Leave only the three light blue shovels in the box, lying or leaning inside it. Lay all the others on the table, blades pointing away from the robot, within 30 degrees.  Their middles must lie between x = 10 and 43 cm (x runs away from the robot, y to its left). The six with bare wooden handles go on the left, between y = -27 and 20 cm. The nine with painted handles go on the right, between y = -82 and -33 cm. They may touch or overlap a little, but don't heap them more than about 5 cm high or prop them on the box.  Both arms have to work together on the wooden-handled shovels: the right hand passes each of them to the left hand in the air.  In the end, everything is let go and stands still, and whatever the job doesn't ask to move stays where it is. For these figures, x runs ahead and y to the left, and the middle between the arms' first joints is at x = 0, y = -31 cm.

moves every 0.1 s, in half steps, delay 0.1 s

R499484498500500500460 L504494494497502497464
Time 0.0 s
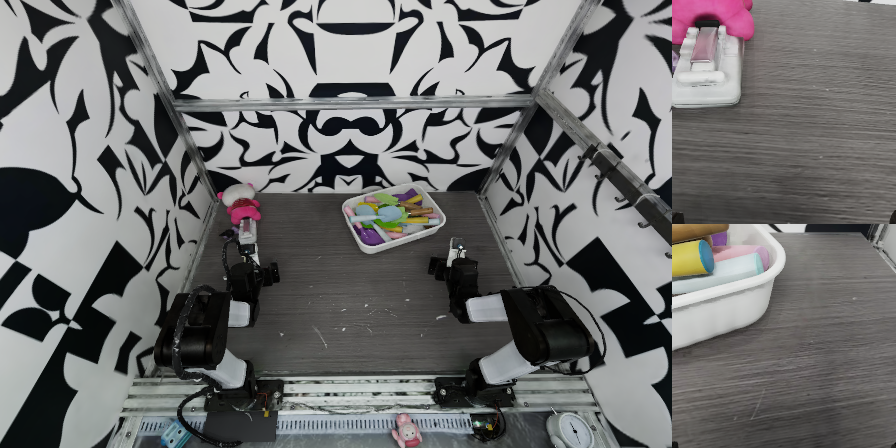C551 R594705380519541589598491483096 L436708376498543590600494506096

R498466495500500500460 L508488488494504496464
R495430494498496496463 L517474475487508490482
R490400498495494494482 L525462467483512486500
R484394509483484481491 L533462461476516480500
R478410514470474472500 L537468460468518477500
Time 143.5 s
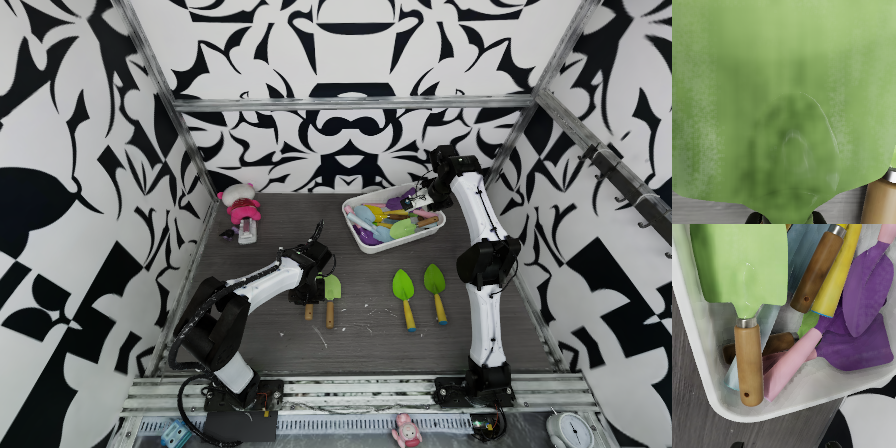C551 R576680414500594535468467589038 L479713342503600508600497501022

R499558474475502498500 L476516471488500512490
R499558474475502498500 L476514471488500512490
R499558474475502498500 L480512476491500509490
R499558474475502498500 L485508481492500508490
R498558475476502500500 L486506482494500507490
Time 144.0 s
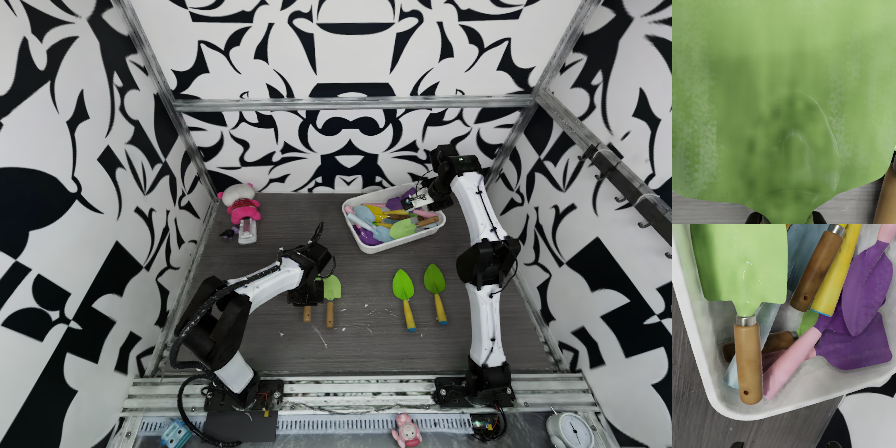C551 R576679414500594535468467589038 L477714341501600506600499501022

R498558475476502500500 L486506484494500507490
R498558475476502500500 L488506483494502505490
R499558472476502500500 L488506483494502505490
R499558472476502500500 L488506483494500505490
R499558472476502500500 L488506483494500505490
R498552475478502499500 L488506483494500505490
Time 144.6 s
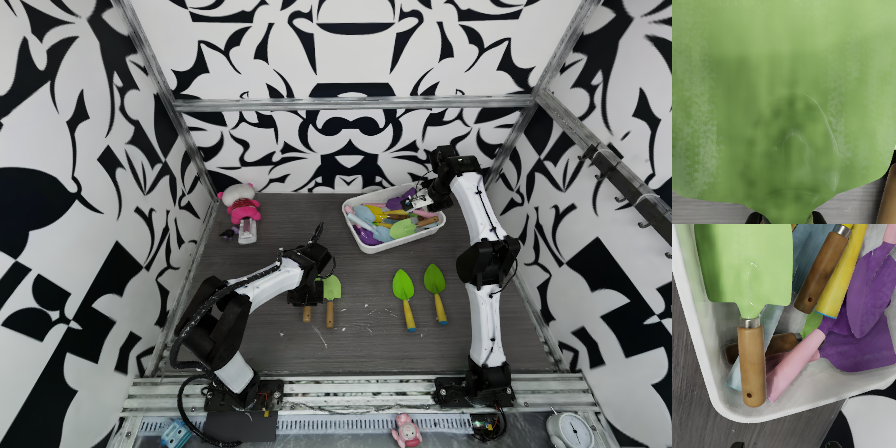C551 R576681413500594534468468589038 L477714341500600506600500501022

R498550477478502499500 L488506483494500505490
R498546477480502500500 L488506483494500505490
R497544479480502500500 L489504485494500505490
R497542479482502499500 L493502490
R497540479482502499500 L496502495
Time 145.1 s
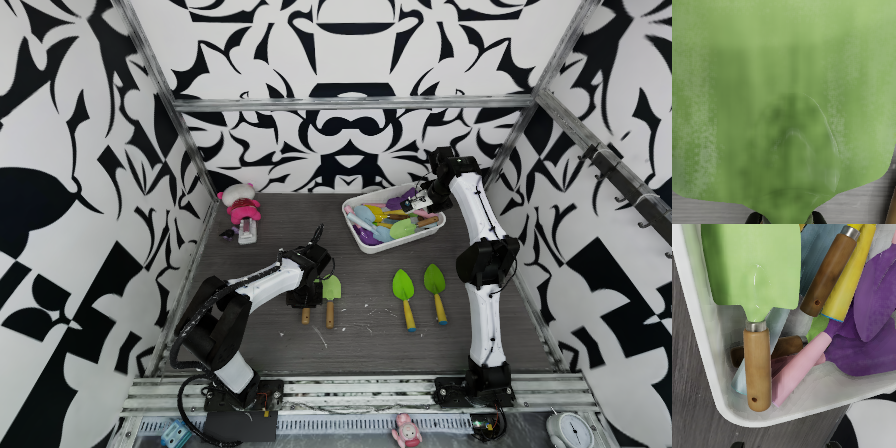C551 R576682413500595532468469589038 L476715339499600503600501501022

R496538482482502499500
R498540481482502499500
R498538481483502501500
R497540479482502499500
R497540479482502499500
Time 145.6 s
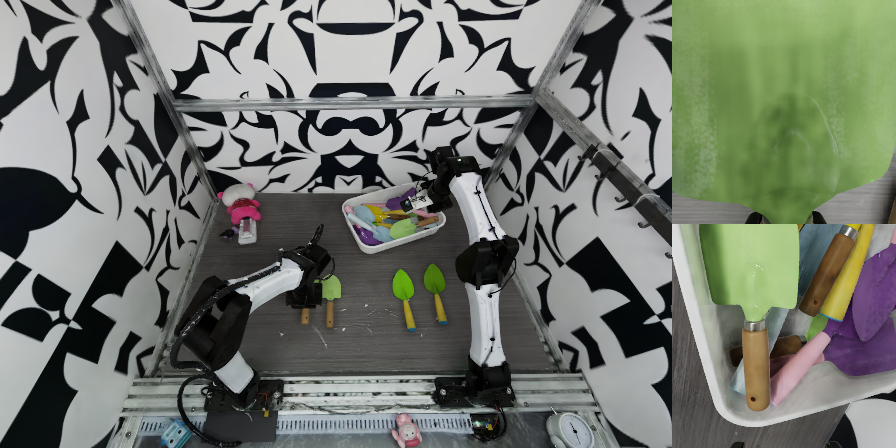C551 R576682413500595533468469589038 L476715339498600503600502501022

R497540479482502499500
R497540479482502499500
R497540479482502499500
R499538483485502500500
R498536486485502500500
R498536486487502499500
R496530486487502501500
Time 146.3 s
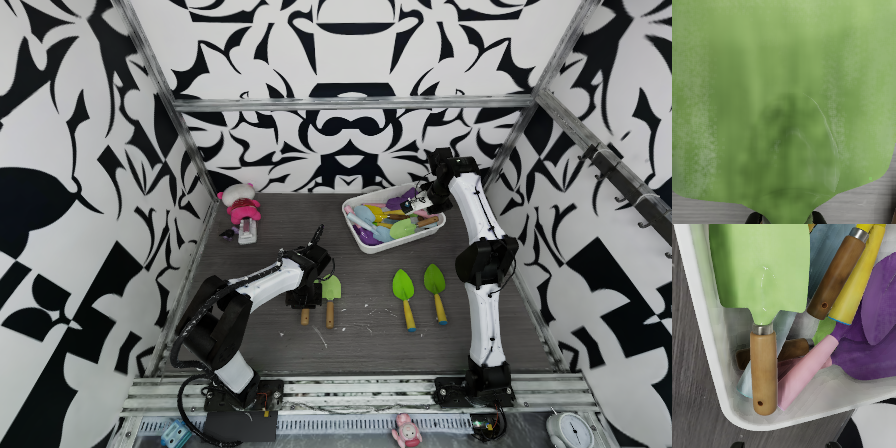C551 R576683412500595530467471590038 L476715339498600503600502501022

R496526486489502500500
R497522488489502500500
R497522488489502500500
R497522488489502500500
R497522488489502500500
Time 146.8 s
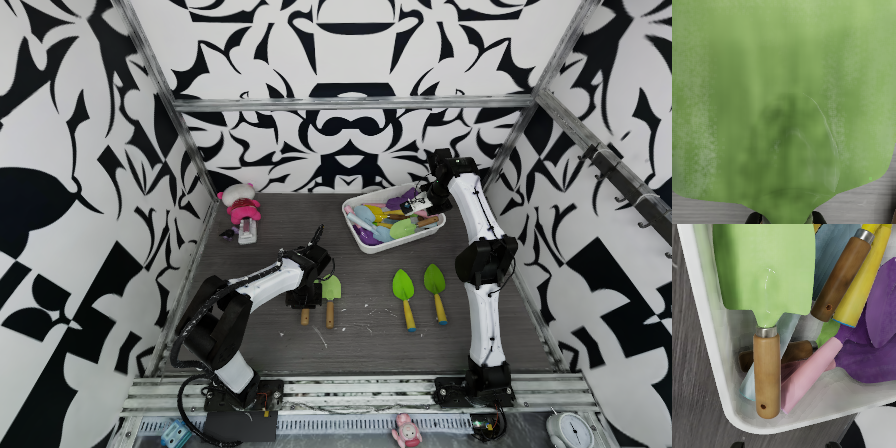C551 R576684412500596529467472590038 L476715339498600503600502501022

R497522488489502500500
R498520490492502501500
R499514492494502501500
R499514492494502501500
R499510492
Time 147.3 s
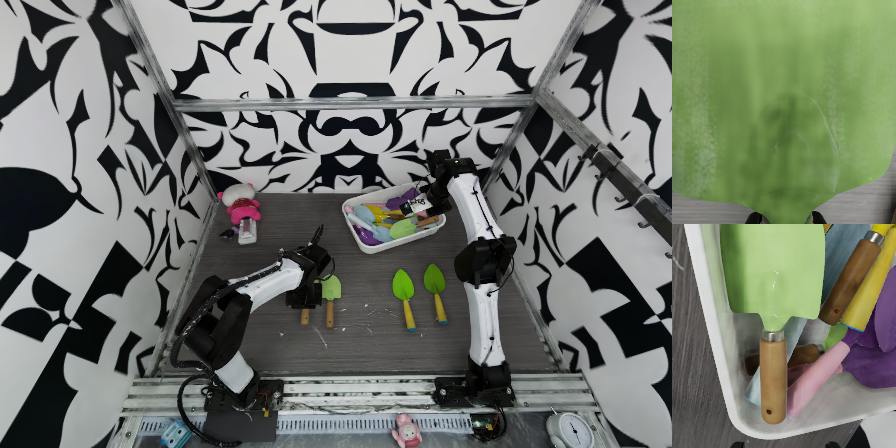C551 R576685411501596527467474591038 L476715339498600503600502501022

R498510495
R509526500494500507500 L500506500
R522544505492498512500 L502516499
R523574512488494518500 L500528500
R520580520490492522500 L501536502
R506582524491490524500 L504534505
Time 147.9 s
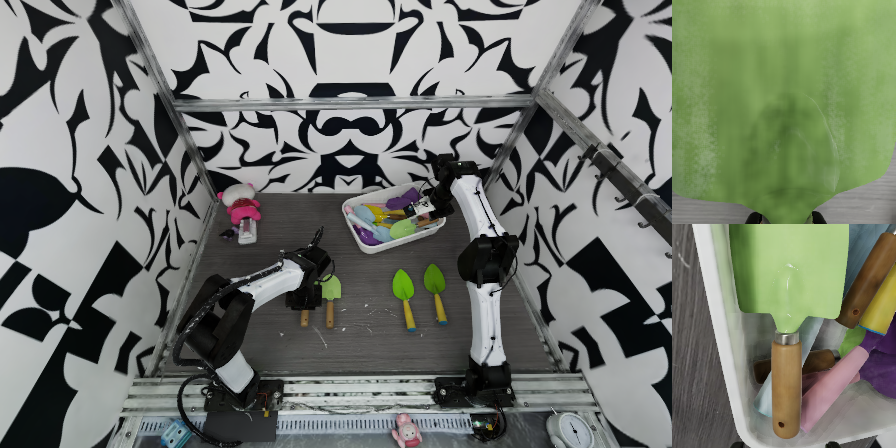C551 R581692412496597524469476592038 L475718338497600501600503501022

R491568515491490519500 L506522508505500498490
R484564507492492512500 L507510510506500495490
R482552504495494509500 L507504510506500495490
R483548506496496506500 L506502508
R485540505498496505500 L505500506
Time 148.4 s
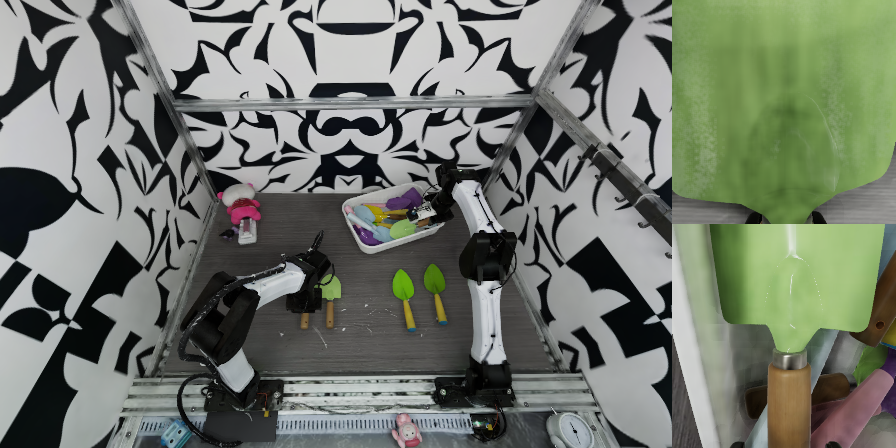C551 R582702415489597520468477592038 L475721338497600501600503501022

R485536507498498505500 L505500506
R485542500495498504500 L504500505
R485538500495498504500 L504500505
R483540497493498503500 L504500505
R483540497493496503500 L504500505
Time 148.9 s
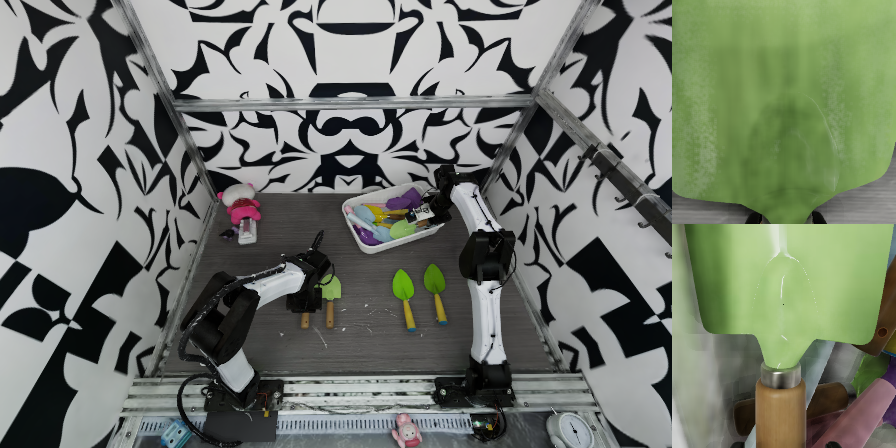C551 R581705417489597522468475591038 L475721338497600502600503501022

R482542495493496503500 L504500505
R484536494493498503500 L504500505
R486530493493498503500 L503498503
R488526492493498503500
R488524492493498503500
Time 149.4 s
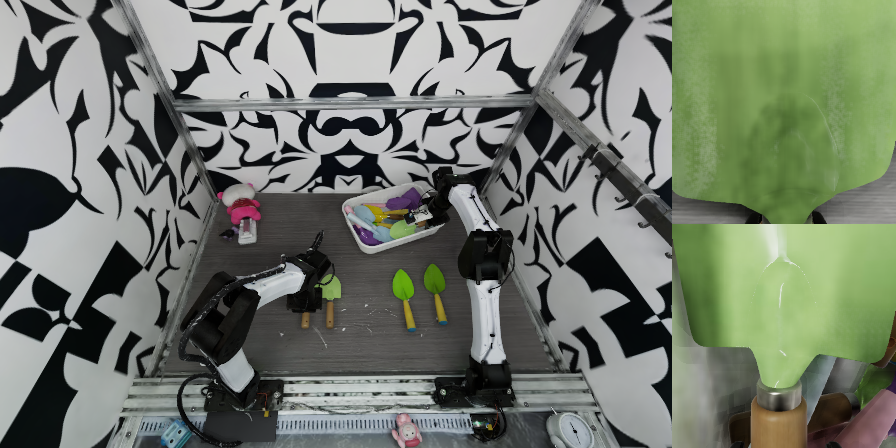C551 R581708417489597522468476591038 L476721339498600503600502501022

R488522492494498505500
R488518492495498504500
R488518492495498504500
R488518492495498504500
R487516490493498503500
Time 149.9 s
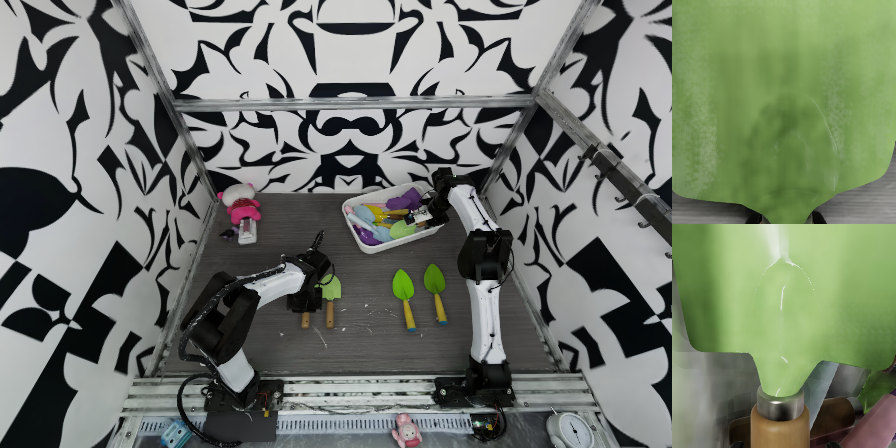C551 R581709418489597521468476592038 L476721339498600503600502501022

R487514490493498503500
R487514490493498503500
R488514488493498503500
R488516488493498503500
R488516488493498503500
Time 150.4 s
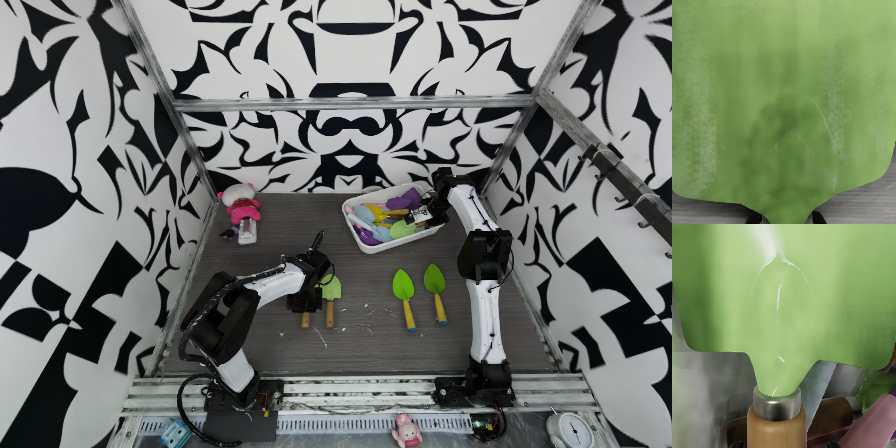C551 R581709418489597522468476591038 L476721339498600503600502501022

R488516488493498503500
R488516488493498503500
R488516488493498503500
R488516488493498503500
R491514489493498503500
R495514489495500502500
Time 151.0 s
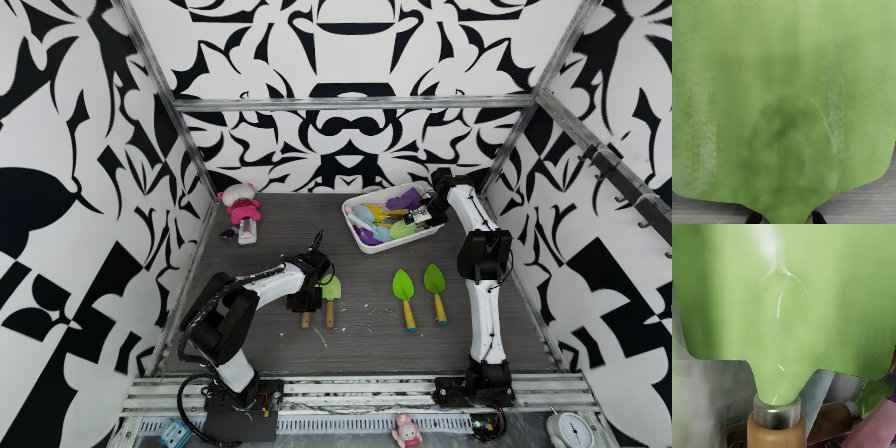C551 R580709417488597521467476591038 L476721339498600503600502501022

R499508494
R501504497
R502500495
R502500495
R502500495
R502500495497500499462 L500498500501500502517
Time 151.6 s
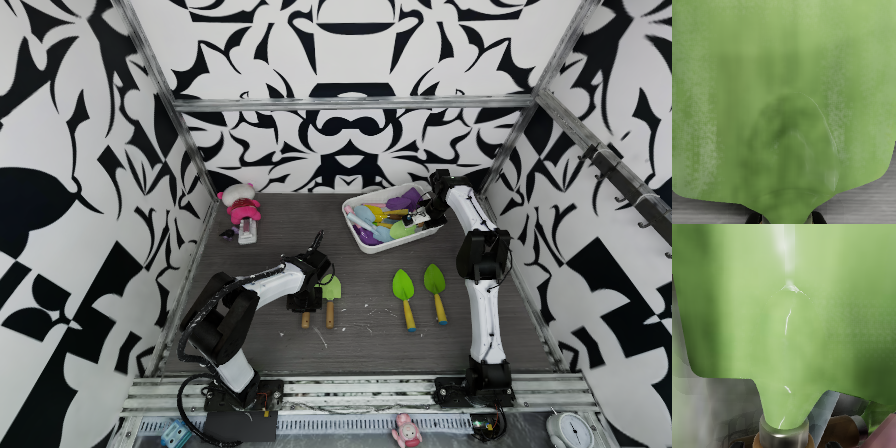C551 R579711417487597520467477591038 L476721339498600503600502501022

R502500495497500499462 L500494500501500502517
R501498497500500500479 L500476500500502500515
R502498499500500500479 L497458499
R503486501502500499479 L497432499498500495500
R502472505504500500490 L497412499499500487500
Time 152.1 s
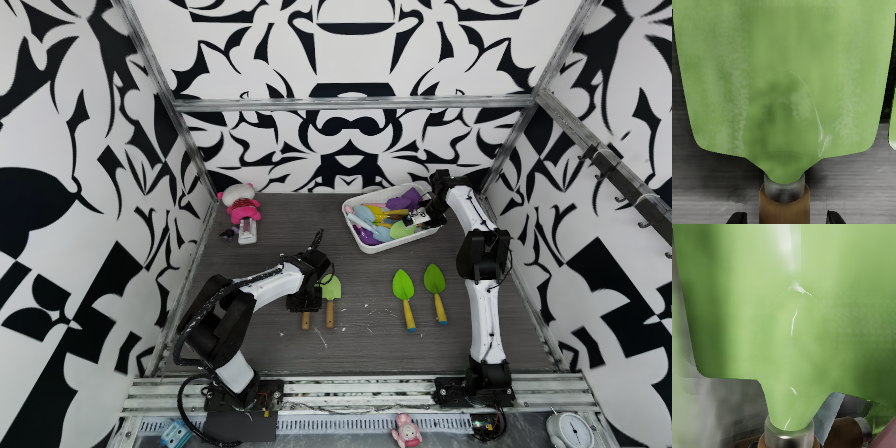C551 R579711417487597519467478592022 L476718338499600504600501501038

R501468508 L497424497496500486500
R502432519516500502490 L492434492492502477500
R500404530527500501490 L491444489491502469500
R499388522529500502490 L493448490490504463500
R501362517532500503490 L500444491493506459500
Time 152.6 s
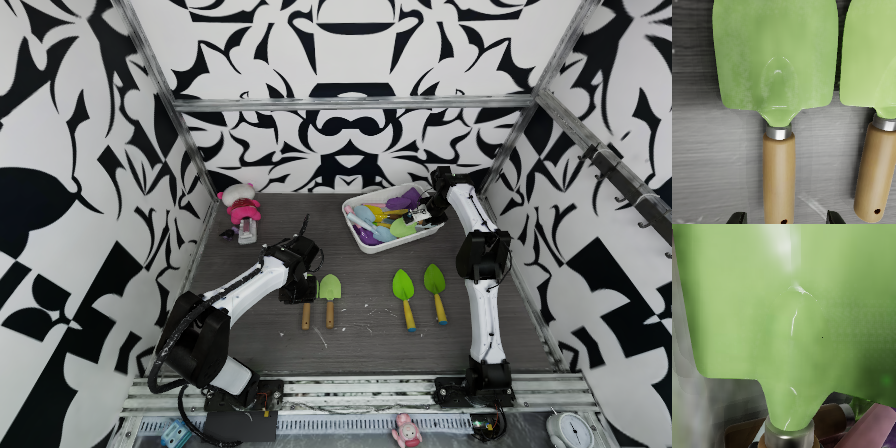C551 R579707418487597521467475591022 L475704339513599505599487502038

R500358511532500503490 L508456492493508464500
R500372511529500502490 L508454494494508461500
R500400511523500503490 L507448497494508457500
R501426508518500501490 L504436500496506451500
R501440508516500502490 L506432499498508451500
